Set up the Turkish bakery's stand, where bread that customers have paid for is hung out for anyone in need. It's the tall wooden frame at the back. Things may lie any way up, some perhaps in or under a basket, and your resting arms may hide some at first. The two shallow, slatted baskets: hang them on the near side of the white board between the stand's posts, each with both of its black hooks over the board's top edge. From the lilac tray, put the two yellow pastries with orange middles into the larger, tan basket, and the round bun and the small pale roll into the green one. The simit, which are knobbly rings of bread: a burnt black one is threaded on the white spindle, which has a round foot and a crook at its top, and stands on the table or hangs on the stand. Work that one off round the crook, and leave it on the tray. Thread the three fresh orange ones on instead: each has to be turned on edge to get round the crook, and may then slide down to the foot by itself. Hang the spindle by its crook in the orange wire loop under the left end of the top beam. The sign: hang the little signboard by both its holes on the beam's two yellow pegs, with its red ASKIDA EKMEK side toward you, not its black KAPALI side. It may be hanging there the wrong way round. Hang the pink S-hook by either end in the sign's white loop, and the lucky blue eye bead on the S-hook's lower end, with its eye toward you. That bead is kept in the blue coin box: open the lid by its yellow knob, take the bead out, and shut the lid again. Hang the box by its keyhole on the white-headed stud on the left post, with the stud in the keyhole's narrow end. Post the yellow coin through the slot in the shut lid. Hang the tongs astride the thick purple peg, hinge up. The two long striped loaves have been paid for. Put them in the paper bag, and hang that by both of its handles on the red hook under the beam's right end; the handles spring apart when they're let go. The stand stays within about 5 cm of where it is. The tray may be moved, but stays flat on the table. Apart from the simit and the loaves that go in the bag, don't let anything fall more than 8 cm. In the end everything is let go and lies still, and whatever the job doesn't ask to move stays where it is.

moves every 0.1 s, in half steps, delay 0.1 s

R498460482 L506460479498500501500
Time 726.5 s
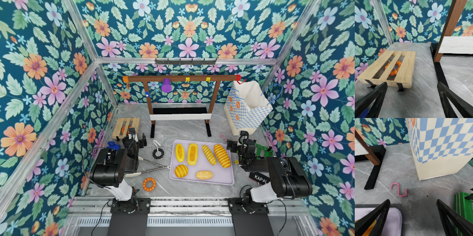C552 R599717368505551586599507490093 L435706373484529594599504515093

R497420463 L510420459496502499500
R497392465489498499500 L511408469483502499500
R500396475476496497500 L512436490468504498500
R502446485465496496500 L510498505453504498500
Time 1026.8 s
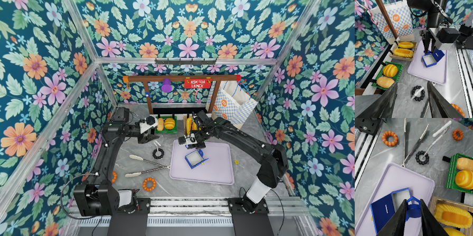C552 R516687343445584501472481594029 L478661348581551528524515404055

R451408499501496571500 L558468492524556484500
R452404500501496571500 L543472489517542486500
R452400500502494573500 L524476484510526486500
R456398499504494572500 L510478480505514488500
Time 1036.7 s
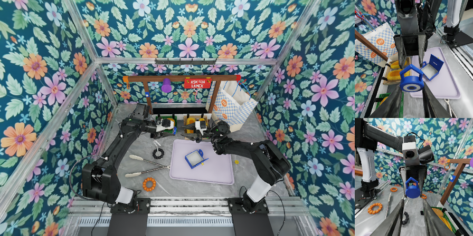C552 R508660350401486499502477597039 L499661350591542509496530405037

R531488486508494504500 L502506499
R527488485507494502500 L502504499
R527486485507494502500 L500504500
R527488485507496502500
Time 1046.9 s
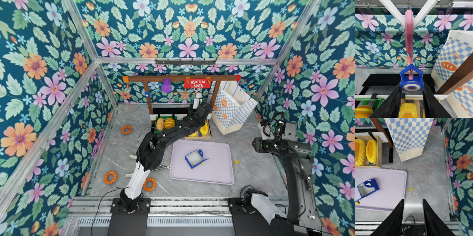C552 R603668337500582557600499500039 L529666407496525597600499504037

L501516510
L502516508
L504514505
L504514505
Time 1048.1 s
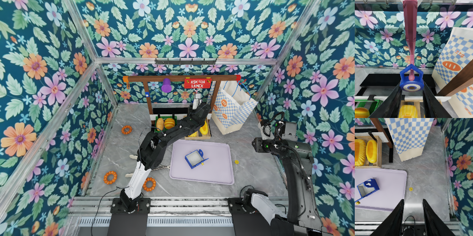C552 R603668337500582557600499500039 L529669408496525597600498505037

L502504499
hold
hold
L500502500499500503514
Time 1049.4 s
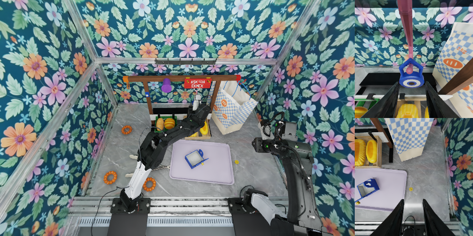C552 R603668337500582557600499500039 L529673407496526596600501504048

L491450411505496503500
L488426403510498505500
L484420417512496505500
L491440423509502516500
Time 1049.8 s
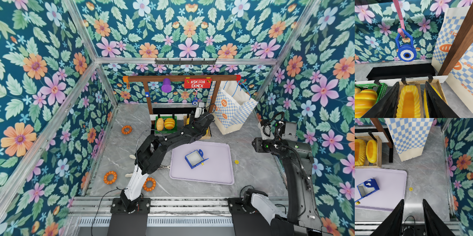C552 R603668337500582557600499500039 L531675395497528596600508501048

L496462426505508528500
L496476422501512537500
L498474419502514541500
L496470420505512542482
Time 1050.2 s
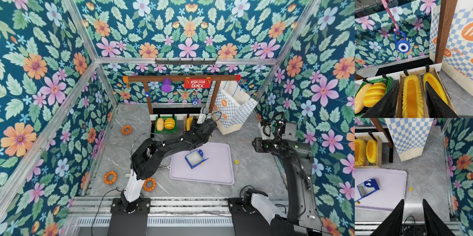C552 R603668337500582557600499500039 L533675383500529596597523493048

L490470421506512544482
L488472422506510546490
L486476421504510547500
L487476420504510547500
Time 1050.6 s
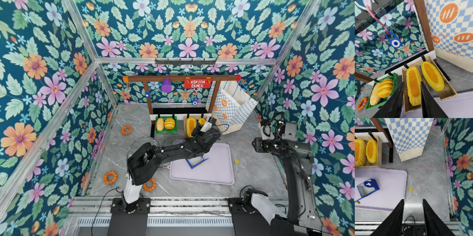C552 R603668337500582557600499500039 L536676371503530595588545483031

L486478421504510547500
L484480423503510549500
L482482424503508549500
L482484424503508549500
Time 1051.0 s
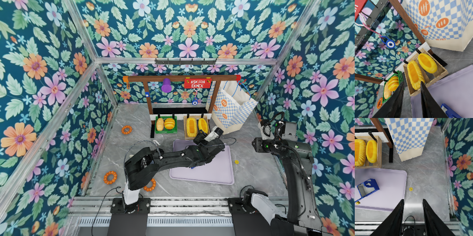C552 R603668337500582557600499500039 L539677359506532595572564474031

L480486422503508549500
L478484423503508549500
L478484425505508549500
L479480427505510549500
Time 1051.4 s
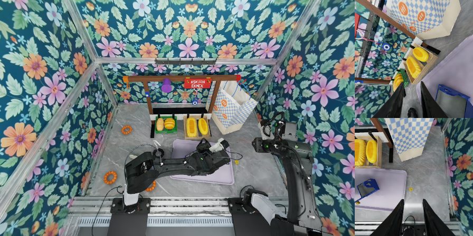C552 R603668337500582557600499500039 L541681346506535593550580467031

L480476431507510548500
L481474435509510548500
L481478441509510548500
L479490448509510549500
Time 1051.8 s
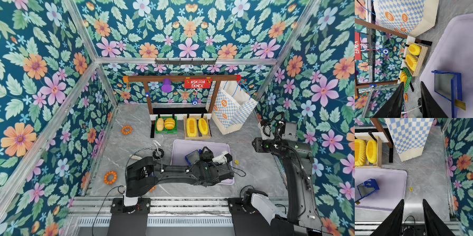C552 R603668337500582557600499500039 L542682334507537592526589462031

L481500452510512551500
L479510459512514553500
L480514462512516553500
L479514467514516552500
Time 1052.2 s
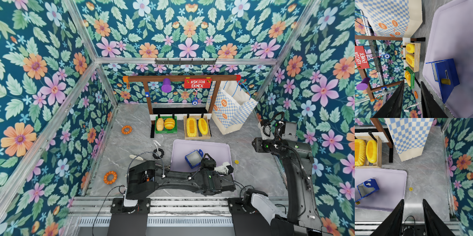C552 R603668337500582557600499500039 L541684325508538592502592461031

L475522468513518555500
L476524470515518554500
L476526470515520554500
L478524471515520554500
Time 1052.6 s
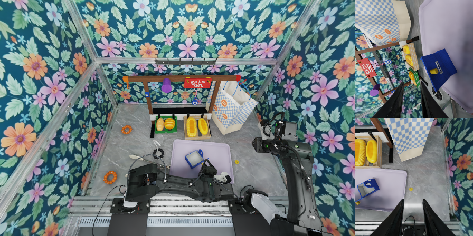C552 R603668337500582557600499500039 L540689319510539592476590464031

L480524471515520554500
L483512480515514539500
L482510483514512538500
L481508485513512534500
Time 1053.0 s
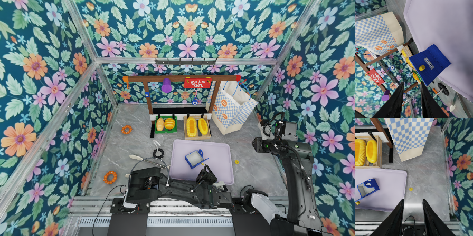C552 R603668337500582557600499500039 L540694314512540591454583470031

L481510485513512534500
L482506489513508527500
L485504492512506524500
L485502492511506522500
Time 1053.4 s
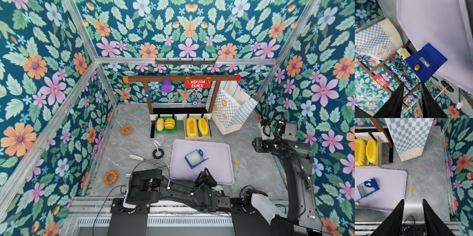C552 R603668337500582557600499500039 L539697311513540591442577475031

L482502491512506524500
L482504489512508524500
L482508489512508526500
L481506493511506522500
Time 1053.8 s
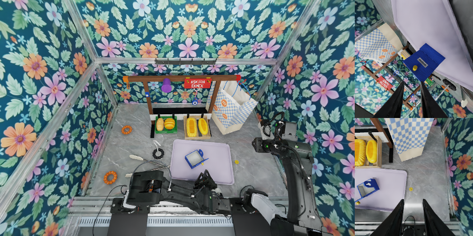C552 R603668337500582557600499500039 L539698309514540591435573478031

L485500498511502515500
L484494501510500512500
L484494503509500510500
L486492502509500508500
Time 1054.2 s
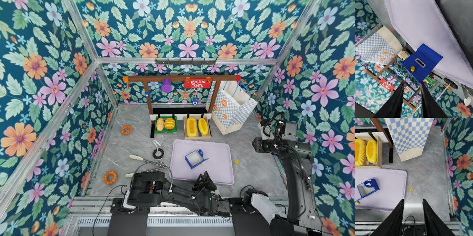C552 R603668337500582557600499500039 L539700309514540590431569480031

L486492502509500508500
L486490502508498506500
L490492503508498504500
L494494502
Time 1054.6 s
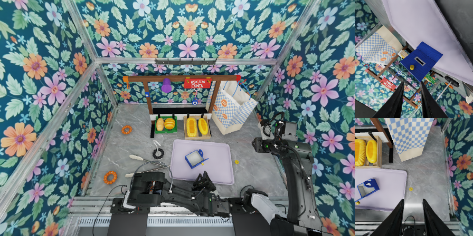C552 R603668337500582557600499500039 L537699309513539591428567482031

L499496503
hold
hold
hold
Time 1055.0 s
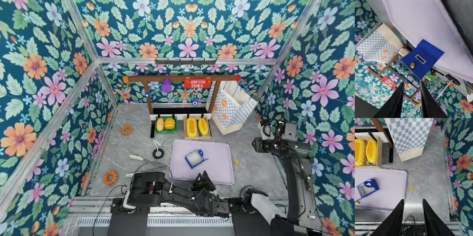C552 R603668337500582557600499500039 L537698309512537592428568483031

hold
L505512523
L509520543
L510524553
